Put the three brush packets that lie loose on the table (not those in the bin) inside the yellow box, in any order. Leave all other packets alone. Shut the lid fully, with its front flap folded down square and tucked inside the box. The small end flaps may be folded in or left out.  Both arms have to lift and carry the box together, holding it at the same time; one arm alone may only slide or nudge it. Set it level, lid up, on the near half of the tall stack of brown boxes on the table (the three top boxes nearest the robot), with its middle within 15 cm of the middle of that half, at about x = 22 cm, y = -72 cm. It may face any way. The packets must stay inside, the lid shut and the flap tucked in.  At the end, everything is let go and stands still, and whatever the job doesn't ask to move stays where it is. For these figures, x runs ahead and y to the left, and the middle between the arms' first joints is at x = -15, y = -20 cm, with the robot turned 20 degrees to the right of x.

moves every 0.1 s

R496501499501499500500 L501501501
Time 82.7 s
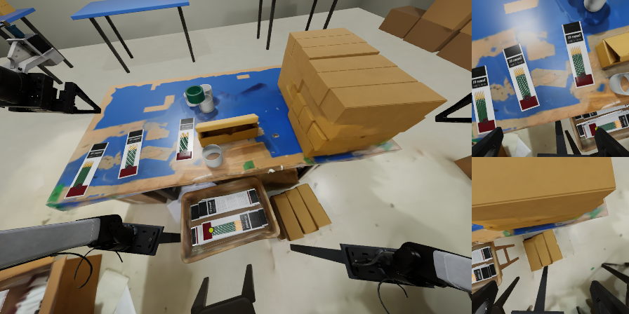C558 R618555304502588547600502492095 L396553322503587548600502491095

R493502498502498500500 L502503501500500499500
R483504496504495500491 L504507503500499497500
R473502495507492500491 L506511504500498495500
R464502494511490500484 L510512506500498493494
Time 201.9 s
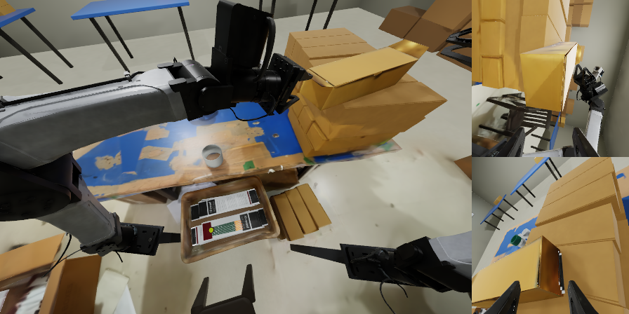C558 R632540354444531577573563528050 L537548327588527538525404511050

R500500496500498502500 L490485499502501497500
R499497496500497502500 L490485499502500497500
R499495495501497502500 L490486498502500497500
R500494495501498502500 L489488497
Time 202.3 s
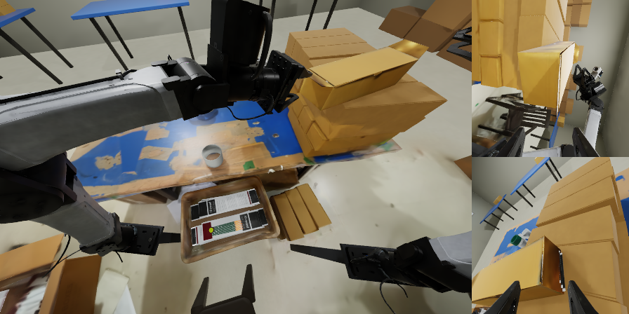C558 R632538353444530577573562528050 L536546326589527538525404510050

R501499496500498502500 L490490498
R499501497500498503500 L492490499
R498501498500498502500 L494490500
R498502499500498503500 L495491500
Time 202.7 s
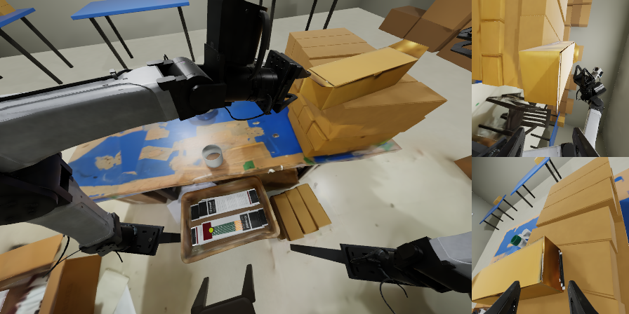C558 R633537352445530577573562528050 L535546326589527538525404510050

R497502499500498503500 L495491500
R497502499500498503500 L495490501
R498503499500498502500 L496491502
R499503500 L498494502
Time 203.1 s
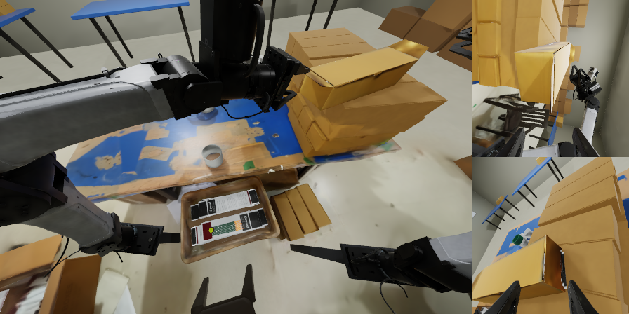C558 R632537352443529577572563529050 L534543326589524539522403509050

hold
L501503499
L501503499
L501503499
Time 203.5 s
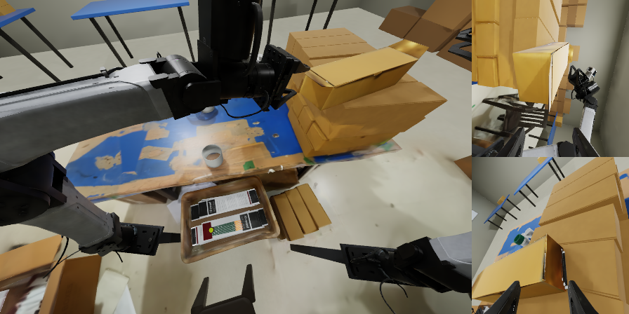C558 R632537352442529576571564530050 L534543326589524539522403509050

L501502500
hold
hold
hold
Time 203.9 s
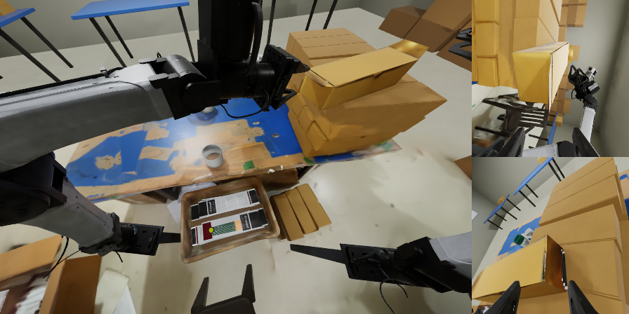C558 R632537352442529576571563530050 L534543326589524539522403509050

hold
hold
hold
hold
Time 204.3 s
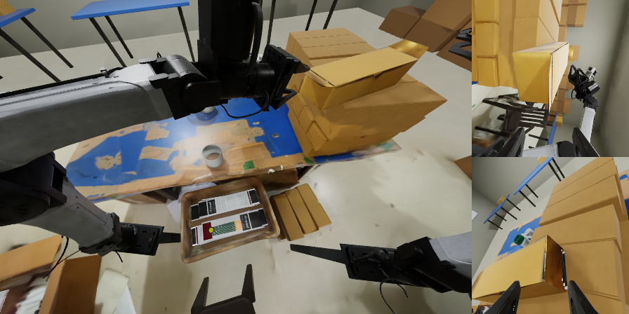C558 R632537352442529576571563530050 L534543326589524539522403509050

hold
hold
hold
hold
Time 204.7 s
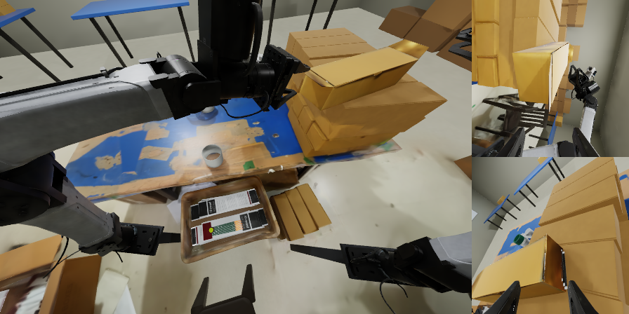C558 R632537352442529576571563530050 L534543326589524539522403509050

done
